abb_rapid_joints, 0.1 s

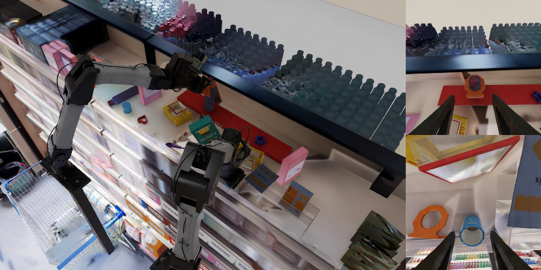R joints 19 108 64 -33 5 21, 361 -194 41, 25 -1 -97, -5 -100 0, 62. L joints -24 120 96 -7 -20 -12, 569 112 213, 87 -1 -49, -1 -100 0, 64. Camera -190 -532 1023, 50 42 -75, 64 -77 0
T_ROB_R: MoveAbsJ [18.8,107.7,64.0,-32.6,5.4,21.2], vmax, fine, tool0;
T_ROB_R: g_MoveTo 61.6;
T_ROB_L: MoveAbsJ [-24.0,119.9,95.6,-7.4,-20.0,-11.5], vmax, fine, tool0;
T_ROB_L: g_MoveTo 64.0;

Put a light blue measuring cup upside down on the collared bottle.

T_ROB_R: MoveAbsJ [18.8,109.0,63.9,-31.4,5.5,21.2], vmax, fine, tool0;
T_ROB_R: g_MoveTo 61.9;
T_ROB_L: g_MoveTo 64.3;
